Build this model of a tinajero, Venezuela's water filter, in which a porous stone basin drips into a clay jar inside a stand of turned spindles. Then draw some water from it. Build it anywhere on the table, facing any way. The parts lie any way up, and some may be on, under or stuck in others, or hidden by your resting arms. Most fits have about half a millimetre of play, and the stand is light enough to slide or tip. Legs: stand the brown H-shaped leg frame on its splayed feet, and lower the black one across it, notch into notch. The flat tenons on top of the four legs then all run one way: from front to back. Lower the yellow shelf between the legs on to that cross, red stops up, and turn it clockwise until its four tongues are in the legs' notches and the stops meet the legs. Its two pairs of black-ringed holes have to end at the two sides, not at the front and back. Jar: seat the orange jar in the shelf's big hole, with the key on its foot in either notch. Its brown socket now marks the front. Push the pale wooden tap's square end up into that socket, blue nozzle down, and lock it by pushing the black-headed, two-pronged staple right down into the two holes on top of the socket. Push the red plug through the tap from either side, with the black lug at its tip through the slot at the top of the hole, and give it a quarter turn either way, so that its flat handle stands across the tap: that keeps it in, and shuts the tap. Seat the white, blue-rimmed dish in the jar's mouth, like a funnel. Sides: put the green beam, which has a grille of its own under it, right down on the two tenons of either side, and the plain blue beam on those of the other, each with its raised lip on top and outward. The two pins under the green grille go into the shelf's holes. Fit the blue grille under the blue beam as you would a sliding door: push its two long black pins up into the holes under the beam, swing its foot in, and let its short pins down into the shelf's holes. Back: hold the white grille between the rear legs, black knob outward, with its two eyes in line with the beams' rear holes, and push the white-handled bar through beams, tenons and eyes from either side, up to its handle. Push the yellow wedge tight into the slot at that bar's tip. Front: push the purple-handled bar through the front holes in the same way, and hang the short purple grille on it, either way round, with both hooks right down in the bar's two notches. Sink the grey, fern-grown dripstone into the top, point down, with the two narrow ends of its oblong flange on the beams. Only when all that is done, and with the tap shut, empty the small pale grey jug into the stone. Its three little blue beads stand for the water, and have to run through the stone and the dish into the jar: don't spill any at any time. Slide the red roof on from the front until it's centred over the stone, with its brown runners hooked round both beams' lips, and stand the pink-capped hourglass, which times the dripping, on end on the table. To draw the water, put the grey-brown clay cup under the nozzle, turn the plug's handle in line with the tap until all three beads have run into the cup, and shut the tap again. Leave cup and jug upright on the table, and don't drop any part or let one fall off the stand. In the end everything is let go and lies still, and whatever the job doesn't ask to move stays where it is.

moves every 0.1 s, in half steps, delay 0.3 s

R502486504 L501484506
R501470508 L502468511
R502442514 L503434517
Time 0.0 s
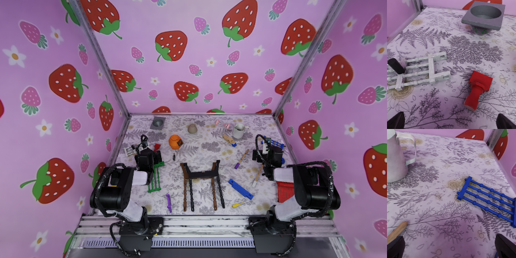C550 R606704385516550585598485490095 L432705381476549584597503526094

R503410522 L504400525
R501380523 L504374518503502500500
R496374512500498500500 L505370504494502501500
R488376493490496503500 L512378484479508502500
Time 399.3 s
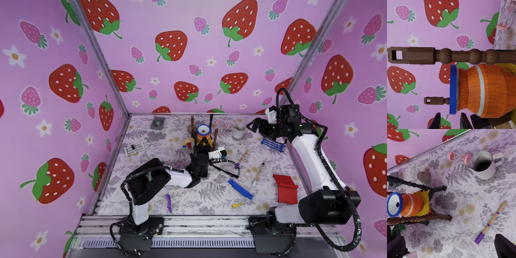C550 R577652382460569560585552496094 L516669378512500599500600500020

L512472449482490484540
L514478458473486480532
L501478471467478473523
L484480478464472471508
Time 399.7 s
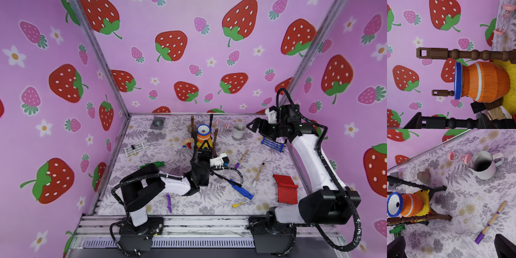C550 R577652382460569560585552496094 L518665368513501599504600499067

L448488489463466473500
L425492494463462476500
L406498500465460480500
L394500502467460481500
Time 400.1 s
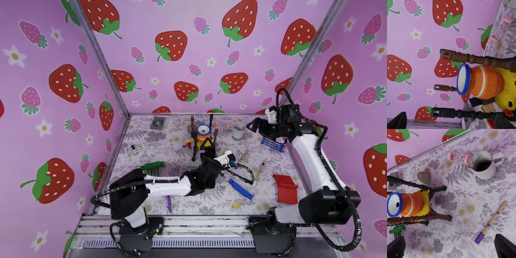C550 R577652382460569560585552496094 L519656363505513599523596486090

L409510505473468490500
L406512503474468491500
L406510503474468488500
L419506502478472489500
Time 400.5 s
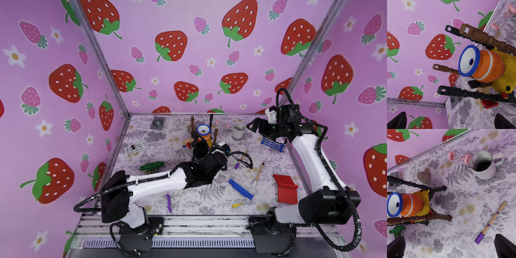C550 R577652382460569560585552496094 L507653364492527596539589478090

L412502502478470486500
L407506498475468487500
L421508499478472489500
L416512496476470489500
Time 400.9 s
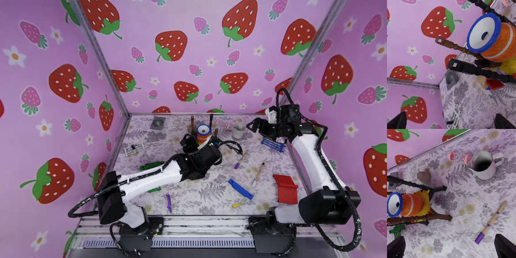C550 R577652382460569560585552496094 L496653365481537591548584476090

L412518492472468487500
L426514493477474491500
L421516489476470489500
L419522485472468487500
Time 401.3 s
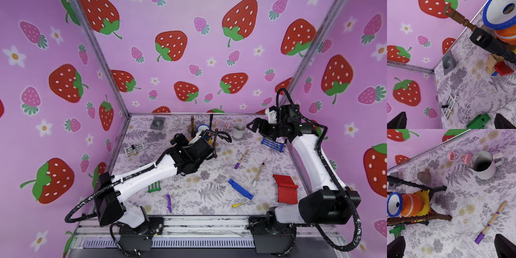C550 R577652382460569560585552496094 L484654366472547583558578475090

L413528483467462483500
L407534481465460484500
L417540474463460483500
L424544469461462482500
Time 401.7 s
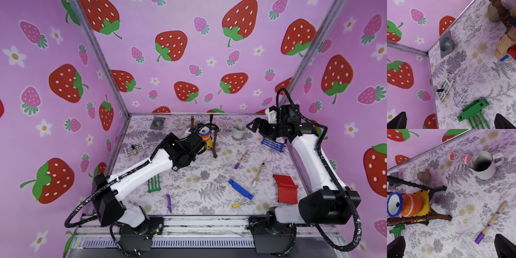C550 R577652382460569560585552496094 L472657366463558572568570478090

L432546467460462480500
L437550468460462480500
L444554468458462479500
L449560468457464481500
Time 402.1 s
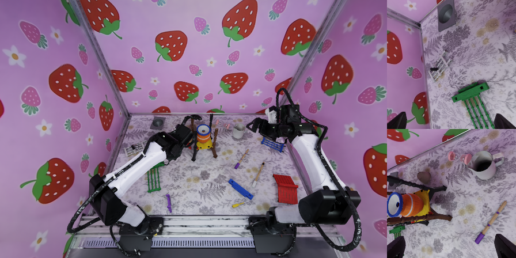C550 R577652382460569560585552496094 L460662364458572555579559483090

L455562467457464478500
L460560466456466475500
L468562466457466474500
L472564467456468472500
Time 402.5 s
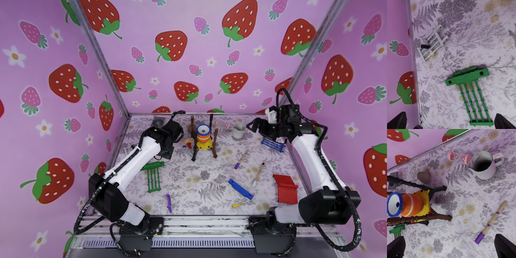C550 R577652382460569560585552496094 L451669361459584535588546491090

L477568468457468471500
L478570469457468468500
L483574470458470466500
L485580469456470465500
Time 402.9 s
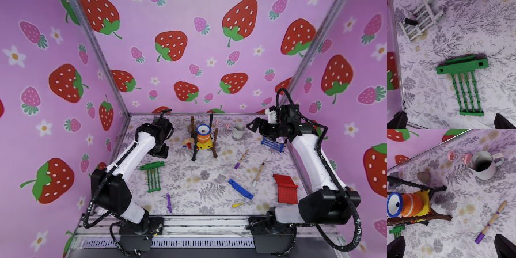C550 R577652382460569560585552496094 L446677360469594517595531501090

L490590473457472464500
L493590475460474463500
L499568477469482472500
L501558481475488477500
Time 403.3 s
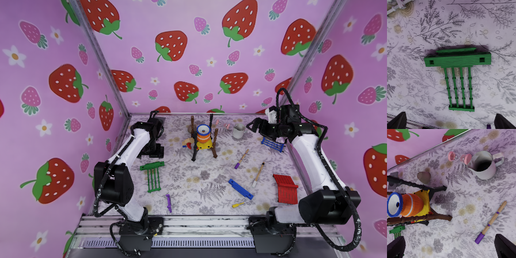C550 R577652382460569560585552496094 L442688359484599499598516513090

L502552484477492481500
L499554482477494483500
L495552479476494485500
L498542476478496489500
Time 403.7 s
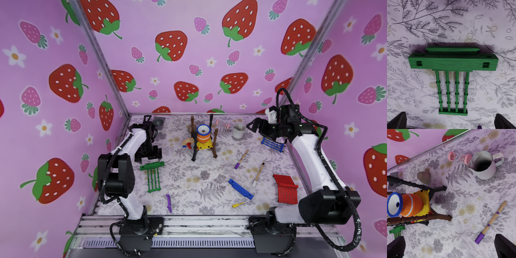C550 R577652382460569560585552496094 L441696359496600491598505521090

L497534478482498491500
L498532476482498494500
L496532475482498494500
L495534474481498496500
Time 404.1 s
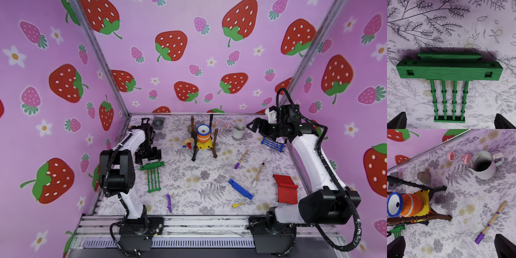C550 R577652382460569560585552496094 L440702360502599489597501523090

L493534475479498495500
L495530474479498495500
L496524472481498496500
L499518472481498496500
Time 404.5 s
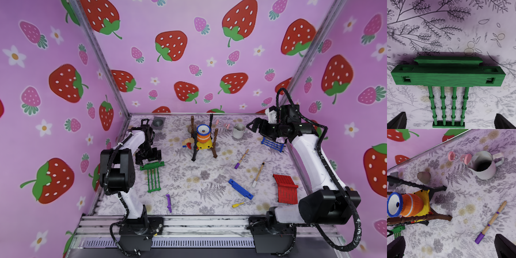C550 R577652382460569560585552496094 L440705360503599489597500523090

L498516469480498497500
L497514470481498499500
L497514470481500499500
L499510472482500497500
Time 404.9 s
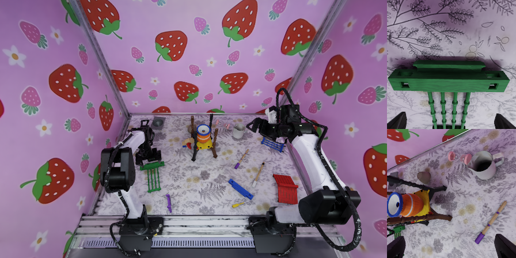C550 R577652382460569560585552496094 L440706361504599488597499524090

L499506474487500498500
L500500483491500498500
L502498491
L501498496
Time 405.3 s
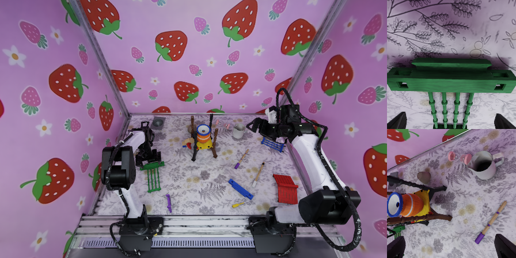C550 R577652382460569560585552496094 L439708358504598482597500524090

hold
hold
hold
hold
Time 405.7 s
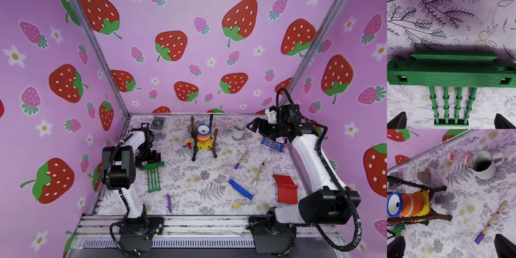C550 R577652382460569560585552496094 L439708357505598480597500524090

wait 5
L503510502
L504522501
L506532499
L504540498
L504530501
L503526502
L503524502
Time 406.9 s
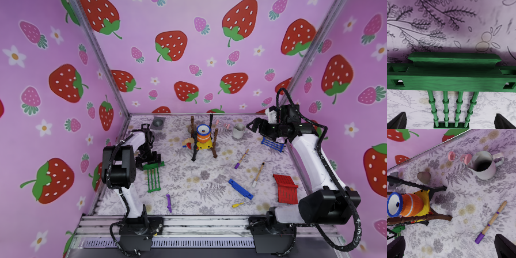C550 R577652382460569560585552496094 L439711356505598479597500524090

L504524498
L504520498
L504520498
L503520500
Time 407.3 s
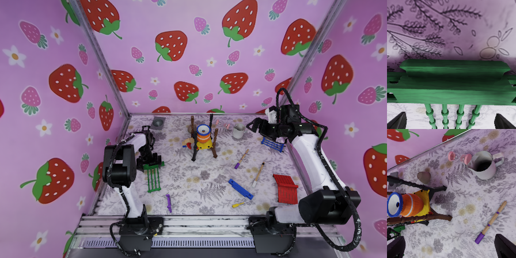C550 R577652382460569560585552496094 L440714356505598479597500524090

L504524498
L504522498
L504516498
L503510500
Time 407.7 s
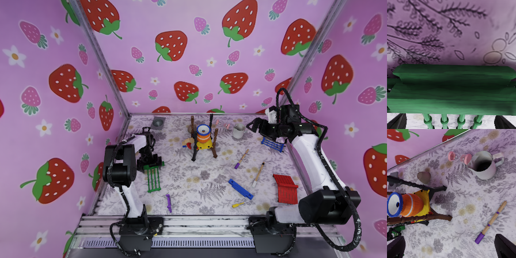C550 R577652382460569560585552496094 L440717356505598480597500524090

L503506500
L504506498
L504506498
L504504498
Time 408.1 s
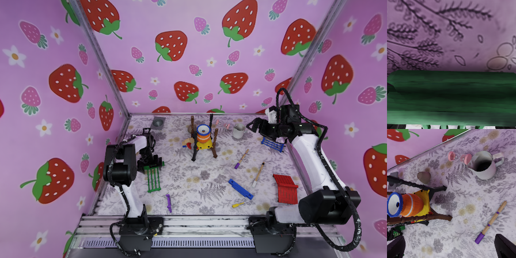C550 R577652382460569560585552496094 L440718356505598480597500524090

L504504498
hold
hold
hold
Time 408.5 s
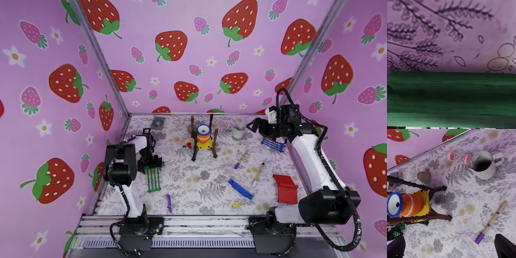C550 R577652382460569560585552496094 L440718356505598480597500524090

L500498500500500500460
L500498500500500500460
L500498500500500500460
L500498500500500500460
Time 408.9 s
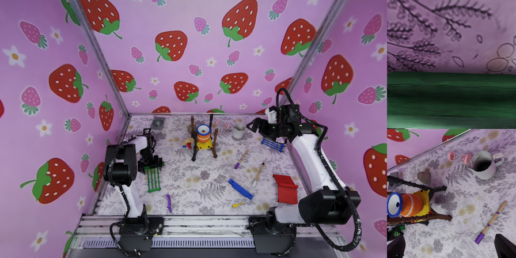C550 R577652382460569560585552496094 L440719356505598480597500524072

L500498500500500500460
L500498500500500500460
hold
hold
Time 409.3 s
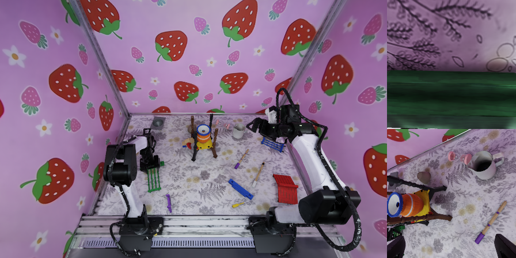C550 R577652382460569560585552496094 L440719356505598480597500525062

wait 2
R488492489501496498460 L500484500
R478484476502492497460 L500468500
R464474461503484492462 L501446498
R450466446505476486483 L502428504
R443458436507468480491 L520412510508502499490
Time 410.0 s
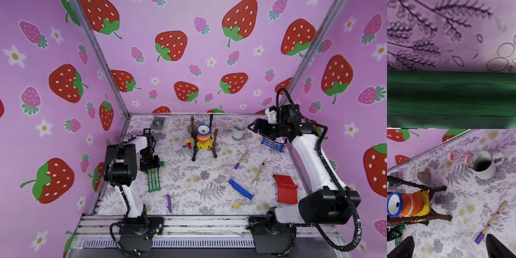C550 R576652382460570559585552497055 L440718355505598479597500525062

R441460429511464476500 L534404510512506497490
R463474443507472478500 L531424505508504496490
R472486447505474479500 L536426502509506494490
R478490452505476476500 L540424500510508493490
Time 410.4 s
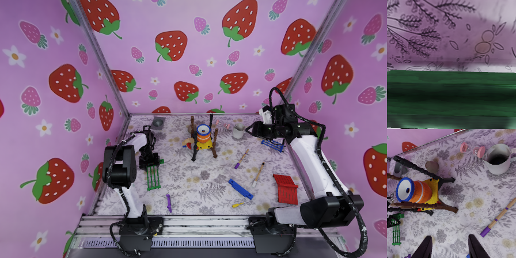C550 R566647375455570555587548511038 L442709356505598481597500523062

R474490448507474478500 L547416500514512491490
R469484445509470477500 L558408503518516486490
R476484445509470477500 L559408501519518484490
R478486446511470476500 L560412497519520481490
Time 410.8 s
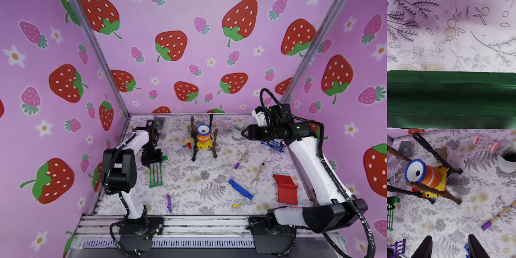C550 R559646368453574549588540524038 L449700357506599484598496517062

R479490445511470476500 L563414492518524479490
R478494442510468473500 L566414491518528476490
R485492449511472476500 L558422493517526477490
R488492449512470474500 L560424492518530476490
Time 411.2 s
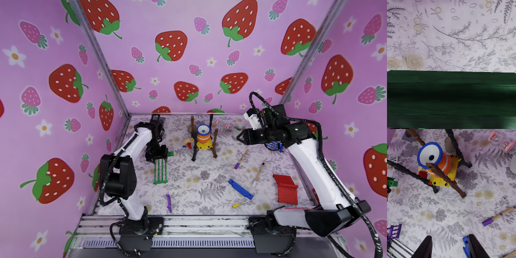C550 R553644361452576544586531539038 L459689357513599491599488508062

R488496446512468474500 L564424487519532474490
R494496454511472478500 L552436491517528477490
R494496454512470477500 L556432492519532474490
R494496451515468473500 L562430491520534473490
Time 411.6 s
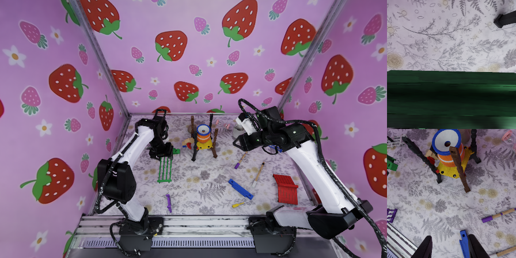C550 R548644354453579539581521554038 L468680355522597494597478494062

R489498444516462472500 L570426489523540469490
R493500445516460472500 L576424489523544465490
R500502450517462470500 L573426489524544463490
R500502453517462470500 L572430491524544463490
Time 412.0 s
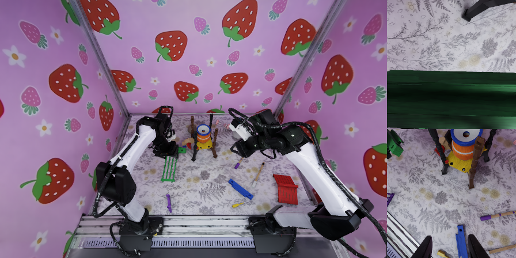C550 R544644347455582535572510568038 L477673354531595495592469478062

R500502453520460470500 L573434492526546462490
R503502455520460470500 L572434493524546461490
R505504456520458470500 L572438496525546459490
R506504458521458468500 L573442499524546461490
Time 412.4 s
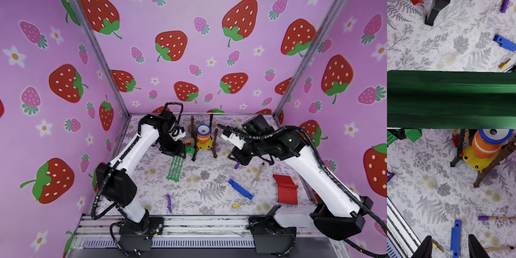C550 R540645340458585531557498582038 L487666352543590494581459458062

R507506460521458468500 L573452502524546461490
R507506463523458469500 L575456506524546461490
R508508469523458469500 L574460507525546459490
R509508472523458469500 L576458511528544456490
